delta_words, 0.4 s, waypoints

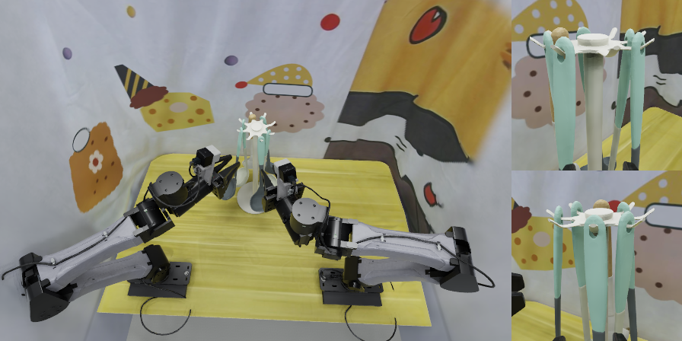R 41 568 357, -39 4 92, 92 2 39, 30. L -58 576 392, 71 0 70, 70 0 -71, 30. Camera 926, 1 84 54, 100 -1 0

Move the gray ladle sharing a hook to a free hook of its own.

R right 2 down 7 near 3 ccw 1 tipright 1 close 1 L right 0 tipaway 0 open 1
